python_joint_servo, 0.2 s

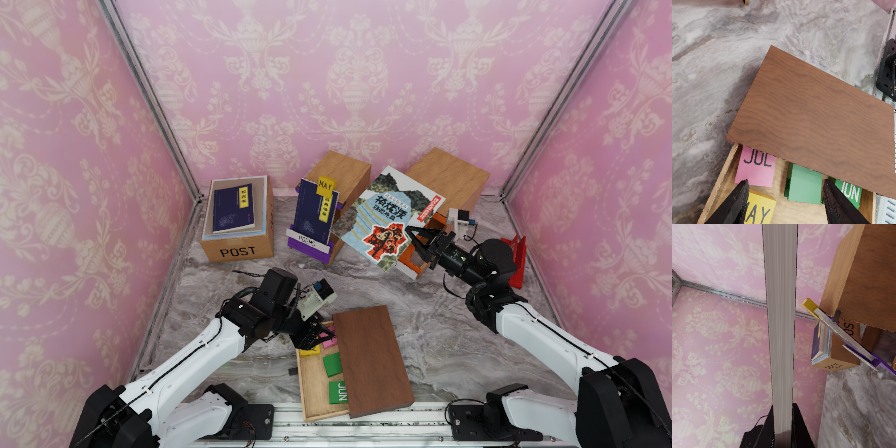R joints 16 70 36 38 -34 78, 340 -110 296, 65 76 5, 22 -12 -97, 6. L joints -31 62 38 -33 31 13, 179 90 129, 14 -69 -71, -84 -47 29, 54. Camera -122 61 885, 63 0 -77, 0 -100 0
right.servo_j([0.285, 1.228, 0.636, 0.668, -0.588, 1.369])
right.gripper.move(0.006)
left.servo_j([-0.548, 1.074, 0.669, -0.570, 0.546, 0.229])
left.gripper.move(0.054)

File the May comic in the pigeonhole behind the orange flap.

right.servo_j([0.285, 1.208, 0.628, 0.666, -0.572, 1.369])
right.gripper.move(0.000)
left.servo_j([-0.525, 1.006, 0.583, -0.308, 0.652, -0.070])
left.gripper.move(0.053)
